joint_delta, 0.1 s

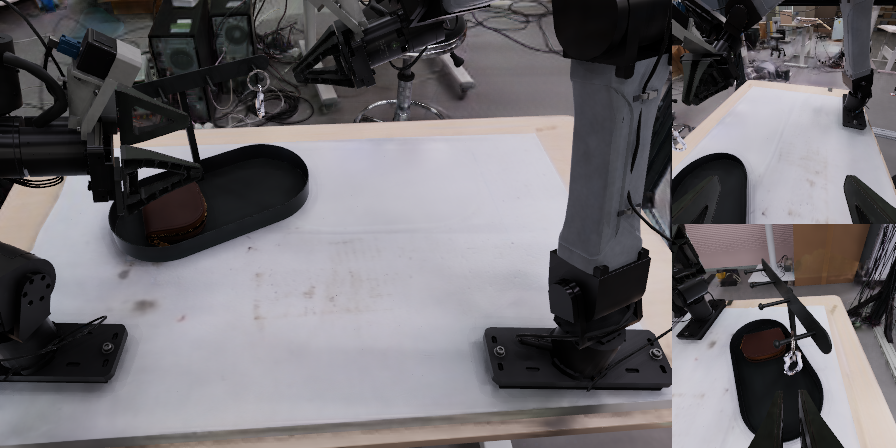R joints 25 109 78 -22 -64 -46, 331 13 185, -15 93 -34, 99 13 -7, 13. L joints -23 15 20 -22 47 13, 121 124 217, 31 -93 -20, -95 -32 0, 91. Camera -326 -36 550, 71 0 -71, 1 -100 1

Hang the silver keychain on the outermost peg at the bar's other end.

R489467501463487461500 L500500500500500500501
